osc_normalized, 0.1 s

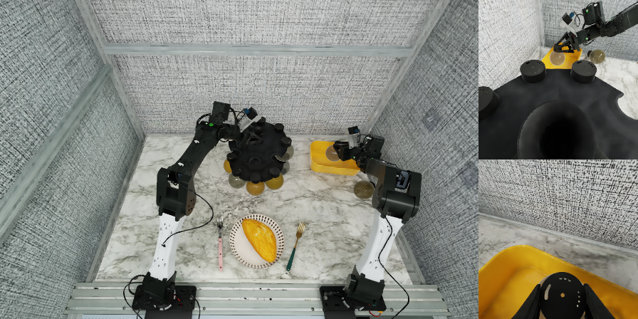R 605 -402 102, 86 29 -42, 32 -95 -1, 41. L 518 -8 245, 20 -90 -39, -97 -23 3, 37. Camera -126 66 888, 63 0 -77, 0 -100 0

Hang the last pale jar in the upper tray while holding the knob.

[-0.001, 0.000, 0.056, 0.000, 0.000, 0.000, 0.26, 0.004, 0.003, -0.006, 0.000, 0.000, 0.000, 0.32]
